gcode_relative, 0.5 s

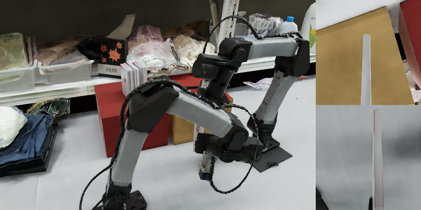R 62 -60 211, 13 25 -96, -38 -88 -28, 36. L 26 -31 138, 85 -23 -47, 38 89 26, 5. Camera -494 426 687, 75 -41 -52, -48 -88 0

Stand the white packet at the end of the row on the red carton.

T1 G91 G1 X2.1 Y3.3 Z-13.9 A0.0 B-0.2 C0.1 S35.7
T2 G91 G1 X-0.2 Y-0.6 Z-0.2 A-0.3 B0.1 C0.0 S0.0
